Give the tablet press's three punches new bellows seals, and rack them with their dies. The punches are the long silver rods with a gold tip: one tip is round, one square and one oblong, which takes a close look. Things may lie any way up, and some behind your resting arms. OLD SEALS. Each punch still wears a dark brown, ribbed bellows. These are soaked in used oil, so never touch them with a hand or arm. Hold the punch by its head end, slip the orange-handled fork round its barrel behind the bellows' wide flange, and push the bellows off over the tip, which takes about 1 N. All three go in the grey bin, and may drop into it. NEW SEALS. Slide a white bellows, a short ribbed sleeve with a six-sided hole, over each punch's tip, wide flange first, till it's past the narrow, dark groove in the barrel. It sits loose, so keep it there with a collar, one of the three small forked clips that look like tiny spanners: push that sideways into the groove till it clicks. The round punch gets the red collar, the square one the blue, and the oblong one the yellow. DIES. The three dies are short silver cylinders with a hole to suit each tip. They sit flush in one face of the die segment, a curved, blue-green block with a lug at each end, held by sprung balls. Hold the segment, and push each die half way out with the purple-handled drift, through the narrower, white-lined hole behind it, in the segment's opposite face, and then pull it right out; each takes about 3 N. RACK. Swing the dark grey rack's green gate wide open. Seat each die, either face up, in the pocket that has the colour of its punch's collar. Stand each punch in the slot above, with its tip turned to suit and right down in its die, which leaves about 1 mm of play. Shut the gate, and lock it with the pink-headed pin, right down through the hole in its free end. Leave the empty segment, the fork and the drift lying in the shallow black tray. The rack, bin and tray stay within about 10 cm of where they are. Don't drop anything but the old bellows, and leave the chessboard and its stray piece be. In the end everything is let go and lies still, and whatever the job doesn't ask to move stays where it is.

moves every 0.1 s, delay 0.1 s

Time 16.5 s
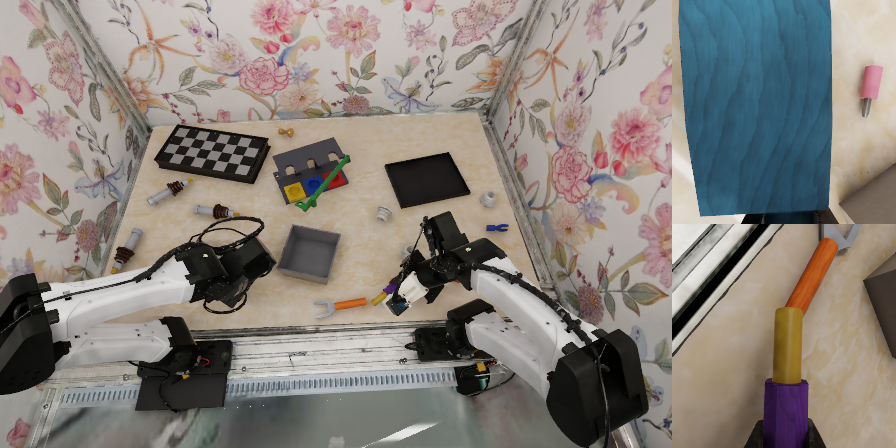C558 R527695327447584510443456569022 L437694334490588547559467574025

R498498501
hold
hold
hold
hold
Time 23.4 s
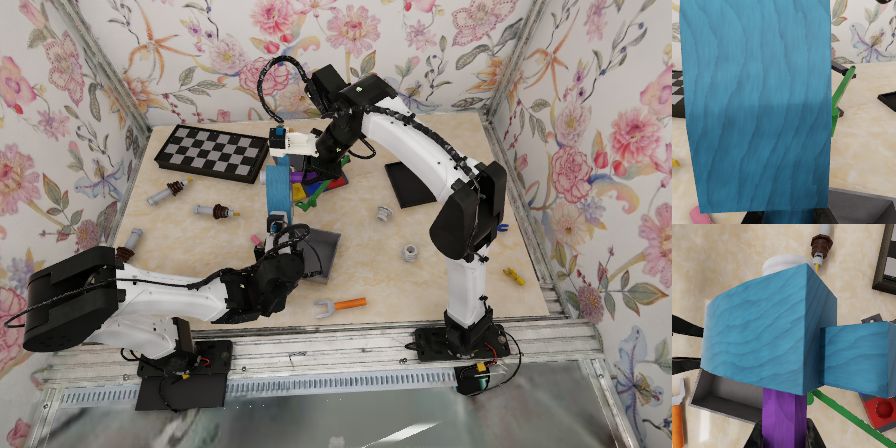C558 R478649371447585500500501600022 L466671354508522597600501491025

R482496504502498503490 L507506497497505502490
R484497503502498502490 L506506497498504502490
R487498502 L505505497498504502490
R495499502502501501490 L503503499499502501490
R502500502501502499490 L499502500500500500490
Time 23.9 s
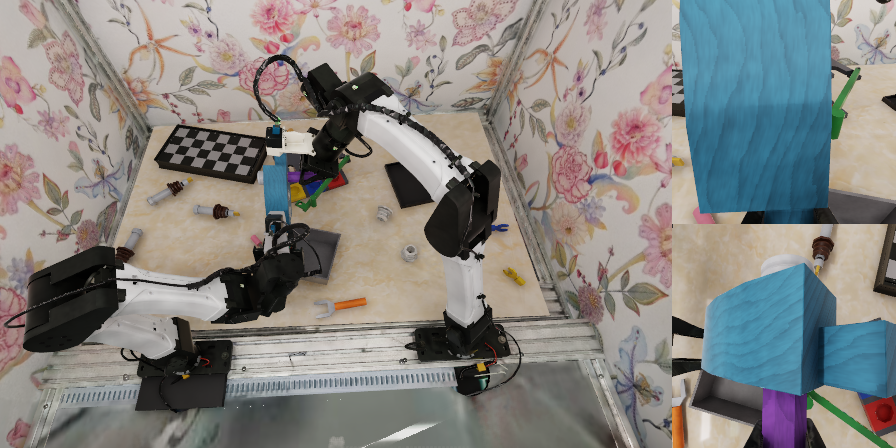C558 R476649371447585499499501600022 L465671354506522597600501493025

R505500502 L498502501
R507501502501503499490 L498501501500499500490
R516501500500504498490 L498501501
R523499498500506498490 L497501501
R528497497500507498490 L496499501
R532495495499507498490 L494498502502496499490
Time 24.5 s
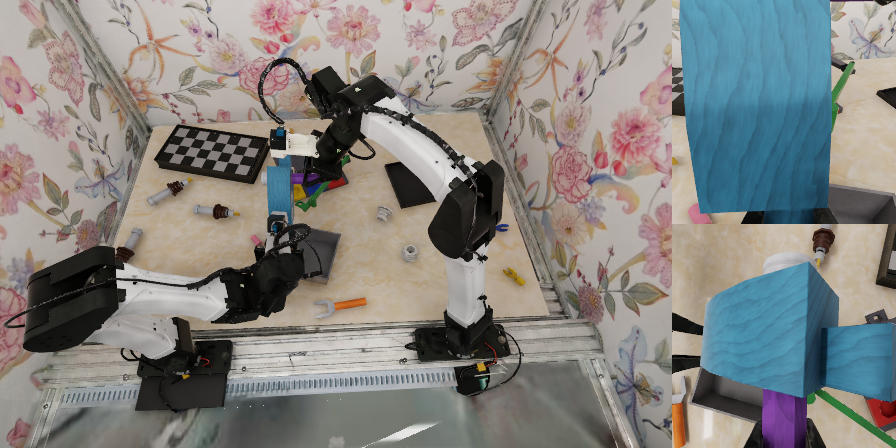C558 R478651371448585498500502600022 L466672354509523597600501490025

R533493497500508498490 L493497502502495499490
R532493499501509499490 L493497502502495499490
R525497495501507499490 L493498502502496499490
R518502492502506499490 L494499502501496499490
R512507488502505499490 L496500501
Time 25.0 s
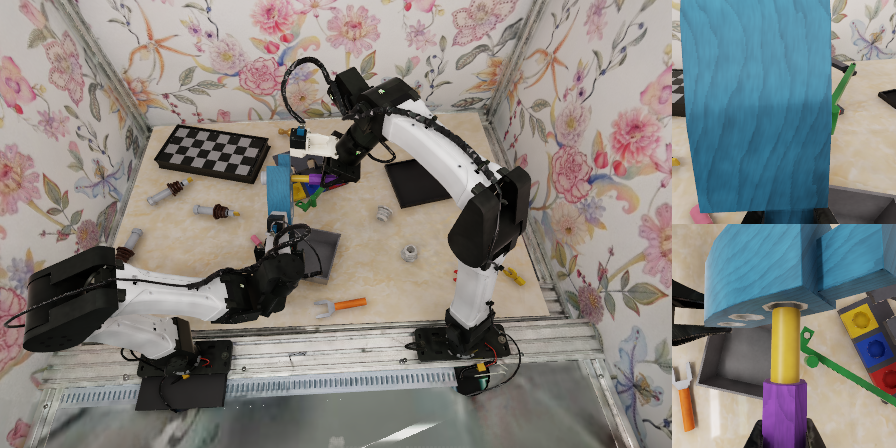C558 R488650369448585501507503600022 L465671354508523597600502491025

R510511487501504499490 L498500500
R508512485501503498490
R505513483501502498490
R499508488501501498490
R494502496502500498490
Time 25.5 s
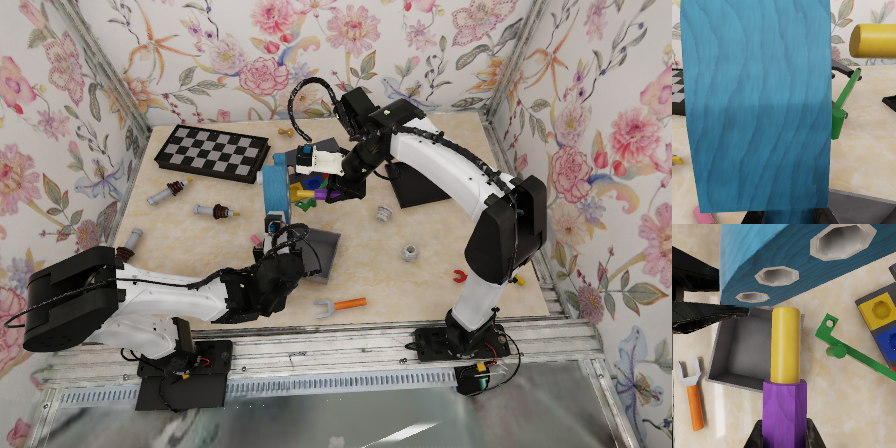C558 R490656363448585500507505600022 L465671354506522597600500494025

R495497503502501499490
R499498505502502498490
R502500505501503498490
R503501504501503497490
R503502504500503497490
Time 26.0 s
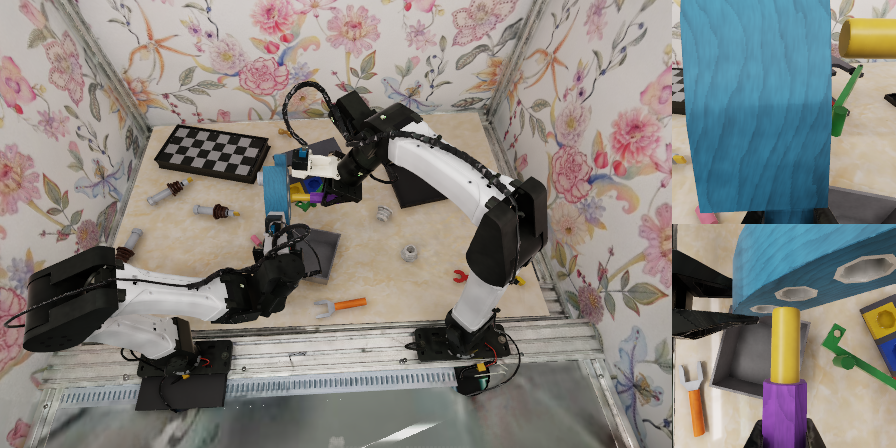C558 R488656362447585500505503600022 L464671354506522597600501494025

R504502504500503497490
R504502503500503497490
R504502502500502497490
R503501501
R502501500
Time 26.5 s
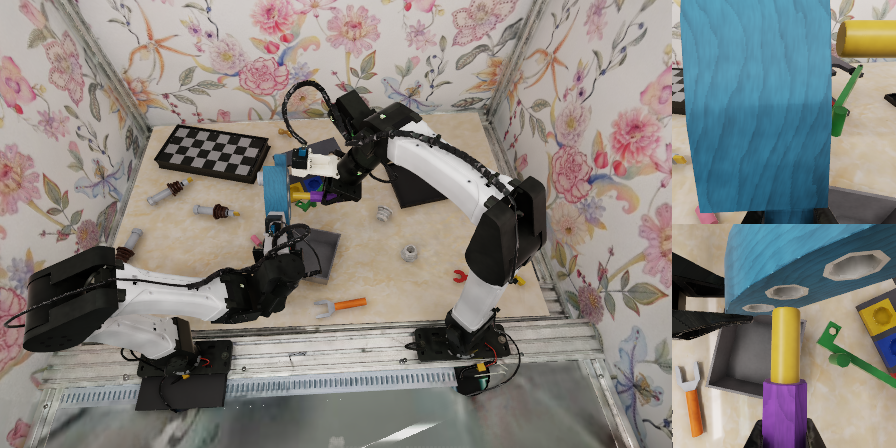C558 R488656363448585501507503600022 L464671354506522597600501494025

R502501499
R501501498
hold
hold
hold
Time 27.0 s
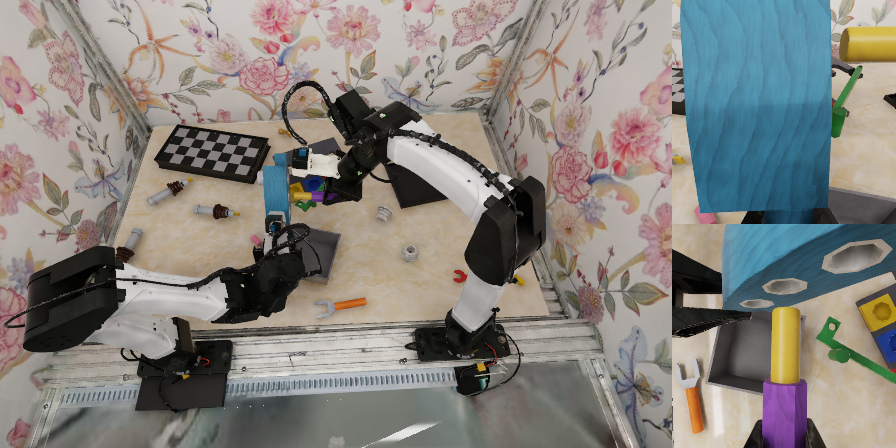C558 R488656363449586501508503600022 L465671354506522597600501494025

hold
R496499501
R493499503
R490499503500498500490
R490499503
R491500502500498500490
R491500501
R494499501
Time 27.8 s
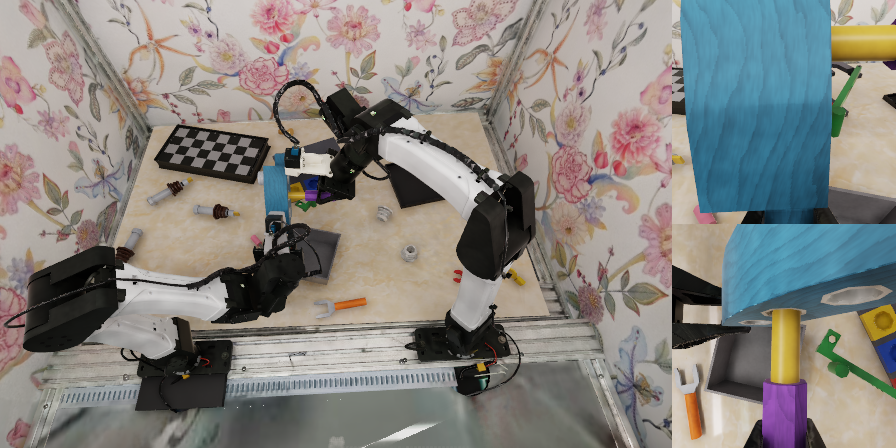C558 R485656363449586500506503600022 L465671354506522597600501494025

R496499502
R499499502
R500499502
R500499502
R500499502
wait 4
R493498502501498502490 L503501499500502500490
R486497503501497504490 L506502498499504501490
R481496504502496505490 L507503497499505501490
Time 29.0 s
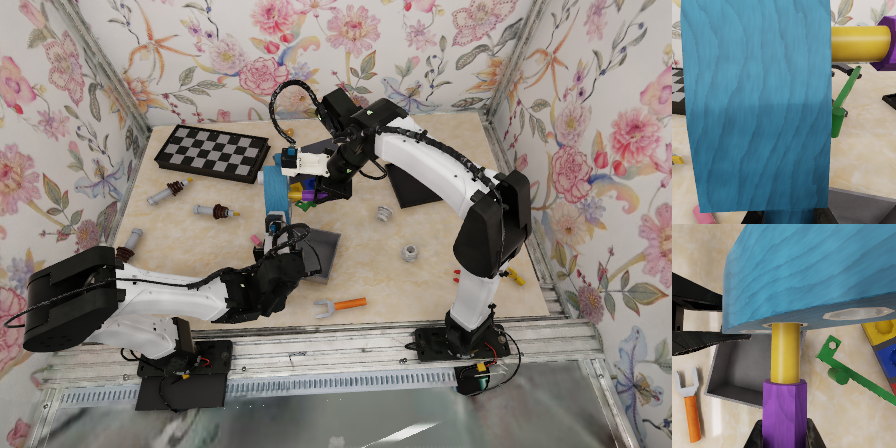C558 R483656363449586500505503600022 L465671354506522597600500493025

R479496504502496505490 L507503497499505502490
R479495504503496505490 L507503497499504501490
R480494504503496506490 L506503497499504501490
R481494504503497506490 L506503497499504501490
R482494504503497505490 L506503497499504502490
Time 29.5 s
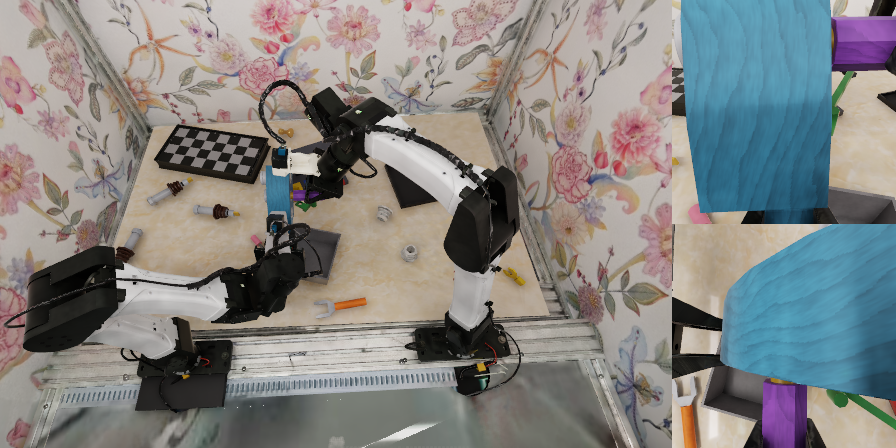C558 R478656364448586498501503600022 L466671354508523597600500491025

R481493504503497505490 L506503497499504502490
R481494504503497505490 L505503497499504502490
R485495504503497505490 L505503498499503501490
R487497503503498504490 L504502498
R493498503502499503490 L501502499500501501490
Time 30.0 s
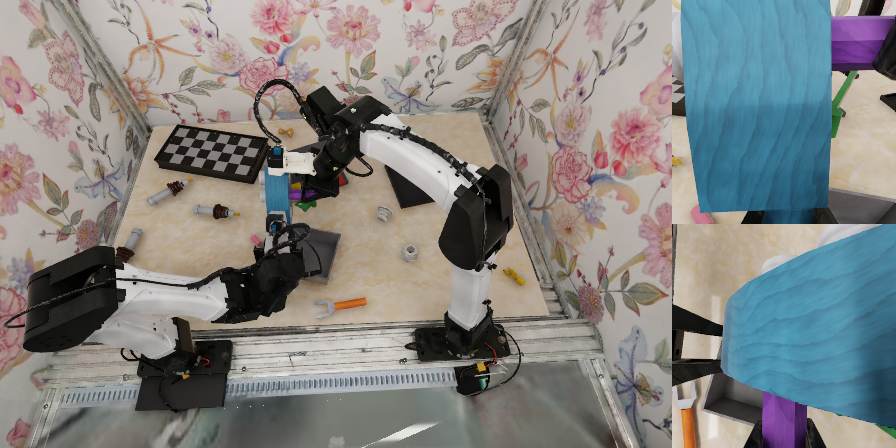C558 R477656364449586497500503600022 L465671354507522597600501493025

R499500504502500502490 L497501501500499500490
R501500503501501501490 L496501501
R504501503 L496501501501498500490
R511501500501502500490 L497501501
R519501498500503500490 L497501501
R525500497500505500490 L496500501
R529497496501506500490 L494498501501497499490
R529495498502506501490 L492497502502496499490
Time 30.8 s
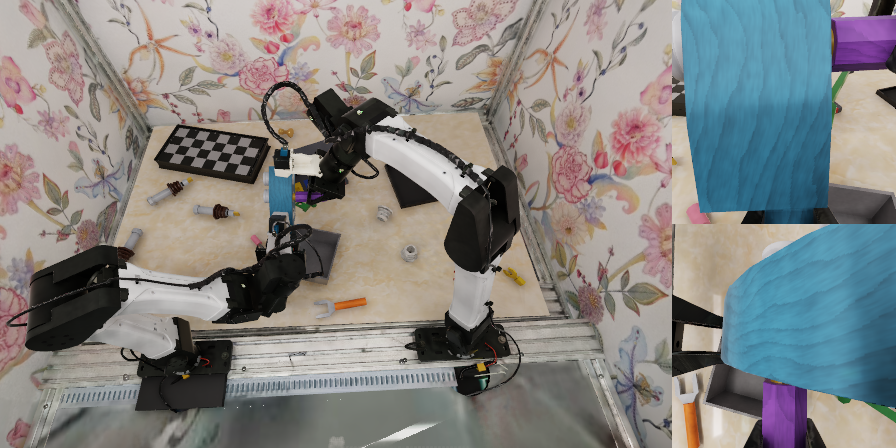C558 R481657364449586497503505600022 L466672354509523597599502490025

R528495500503507501490 L492498502502496499490
R522499499504506502490 L492498502501496499490
R517504498504505502490 L493499501501497500490
R511511494504503501490 L494500500
R505514489504501501490 L497501499
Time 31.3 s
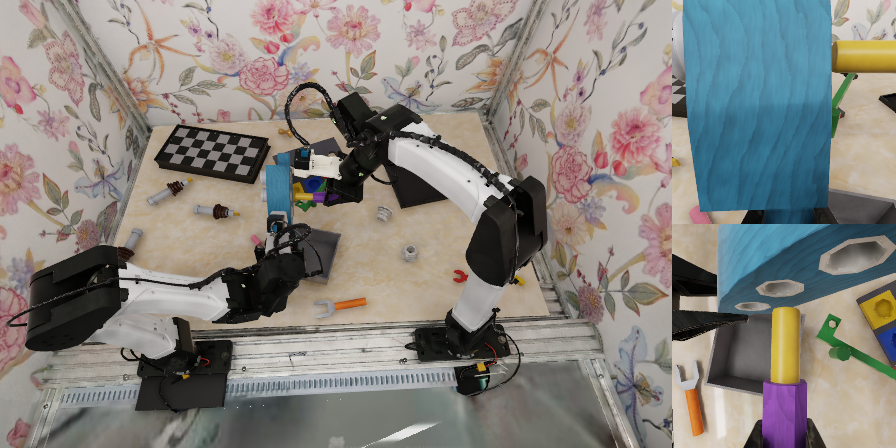C558 R489658363449586502510504599022 L465671354507522597600501493025

R503516485503500501490 L498502499
R501515482502499500490 L500502500
R493507488502497501490
R488501495502497502490
R490498500502498502490
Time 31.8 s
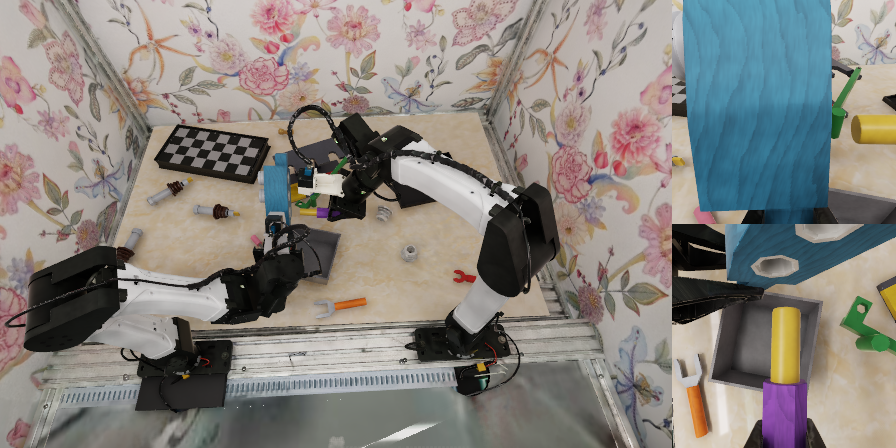C558 R490665358450587501509504599022 L465671354506521598600501493025

R494498500
R496499501
R497498500
R497498500
R497498500
R497499500
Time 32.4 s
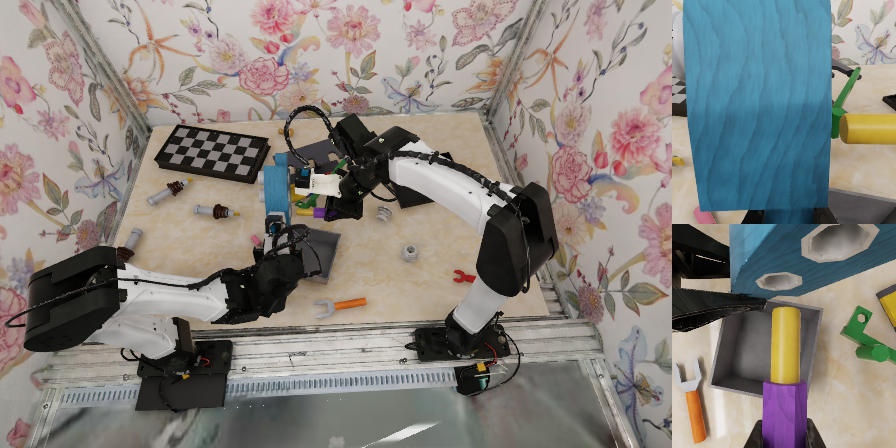C558 R489665358449586501508503600022 L465671354506521597600501493025

R498499500
hold
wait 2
R498499499
R496499499500499500490
R493498500
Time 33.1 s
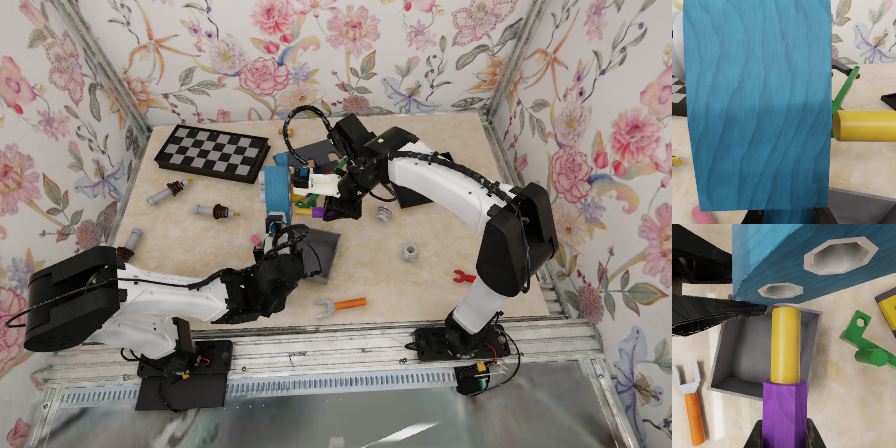C558 R488664358449586502508503600022 L465671354507522597600501493025

R491499501500498500490
R491501501
R491502501500498499490
R494502500
R496501499 L502499499
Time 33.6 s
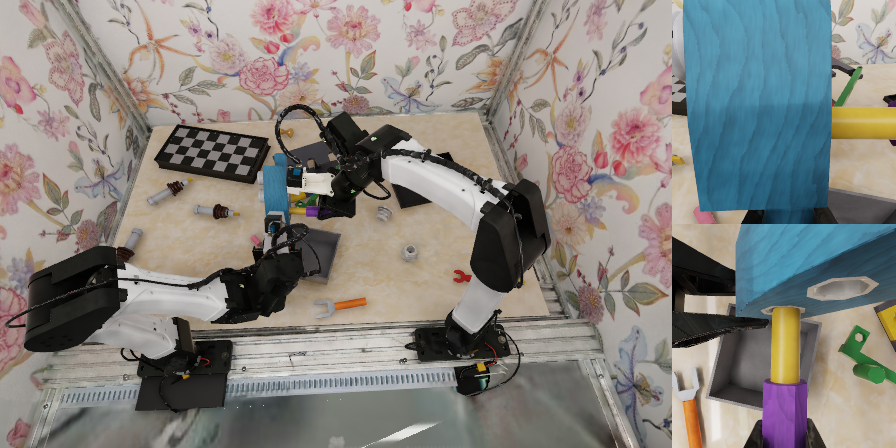C558 R485664358449586501506502600022 L464671354506522597600500494025

L502499499
hold
hold
R492498503501499502490 L504500498499502500490
R484497505501497504490 L507500497499503500490
R479496505501496504490 L508500497499504500490
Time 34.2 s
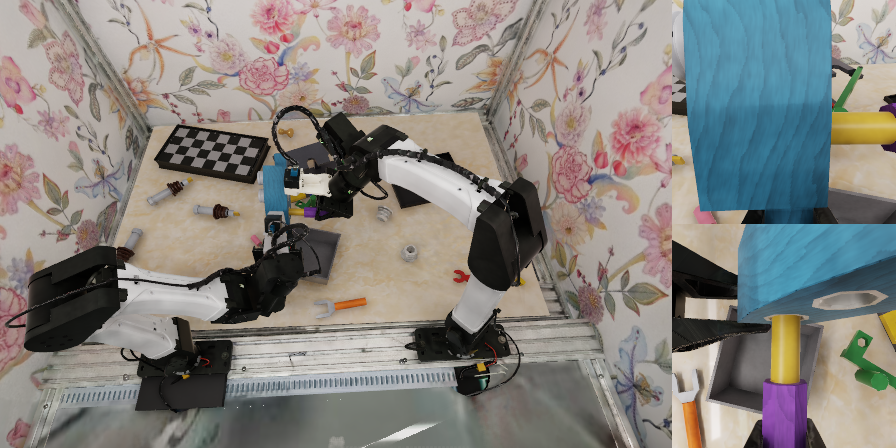C558 R483664358449586501505502600022 L464671354506522597600501494025

R476495505502496505490 L509500497499504500490
R479494505502496505490 L509499497499504499490
R481492505503497506490 L509499497499504499490
R483493505502497506490 L509499497499504499490
R483492505502498506490 L509499497499504500490
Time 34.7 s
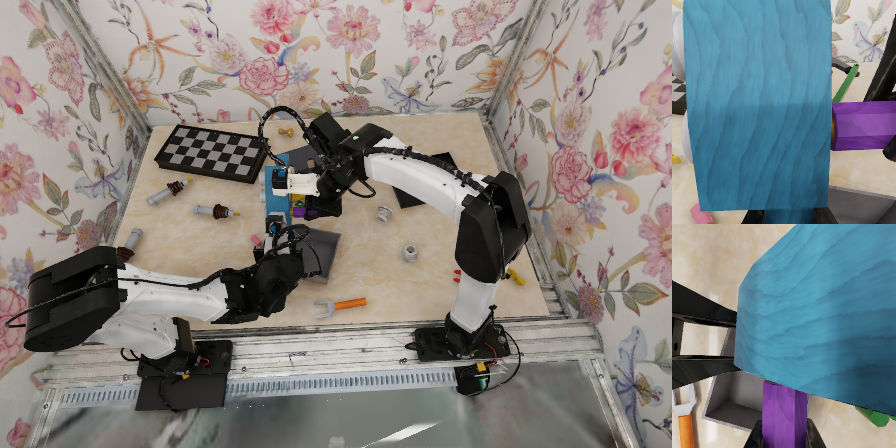C558 R477665359448586499501502600022 L465672354508522597600500492025

R483492505502498506490 L509499498499504500490
R482492505503498505490 L508499498499504500490
R485493504503498505490 L508498498499503499490
R488494504503498504490 L506498498
R494495504502500503490 L504497500500501499490
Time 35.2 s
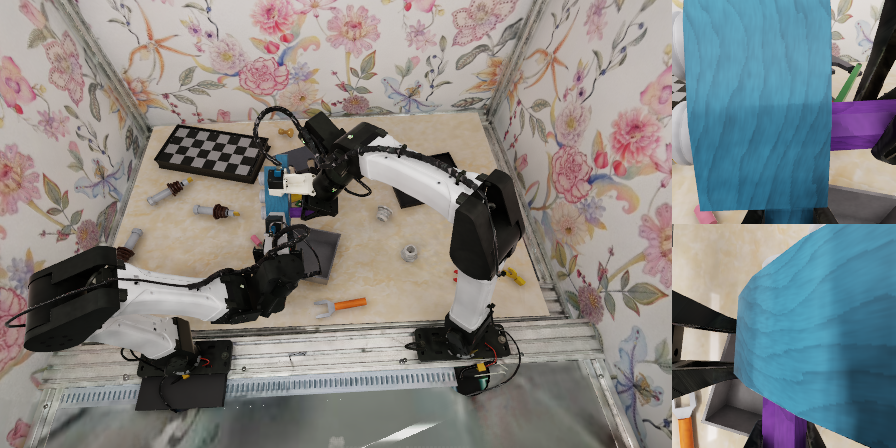C558 R476665359449586498500503600022 L464672354506522597600502493025

R500497505502501502490 L500497501501499499490
R502497504 L499496502
R504498504501502502490 L498496502
R511498502501503501490 L499497502
R517498500501504501490 L499497502
R522497499501504501490 L498496502
R525496499501505501490 L495495502502496499490
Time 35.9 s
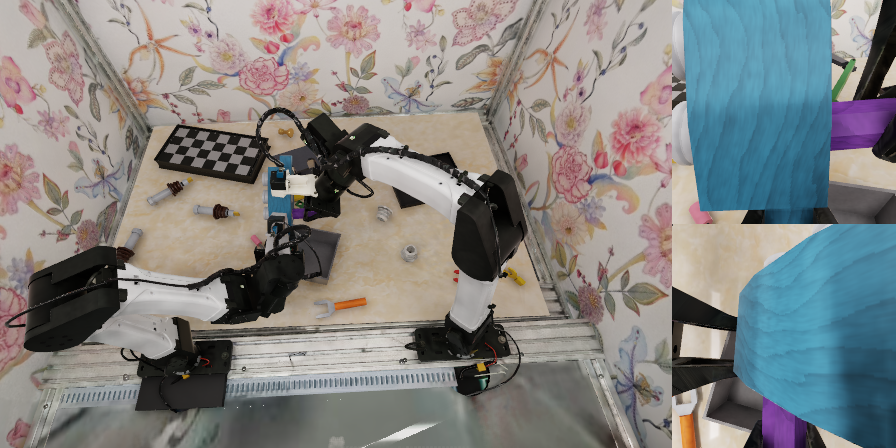C558 R478666358450586498501503600022 L466673354510524597599502490025

R527495499501506501490 L493494504503495498490
R527496499501506501490 L492495504503494499490
R527497498501506501490 L492495503502494499490
R527498498501506500490 L493497502502495500490
R521499499501505500490 L495498502501497500490
